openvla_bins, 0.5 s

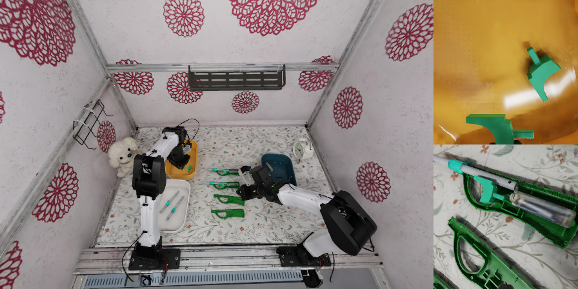R 104 229 881, -59 27 76, 79 0 61, 0. L -191 122 975, -2 69 73, 91 32 -27, 12. Camera 880, 0 -64 -77

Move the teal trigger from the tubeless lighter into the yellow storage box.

128 128 128 128 128 128 0 126 134 138 129 129 128 74
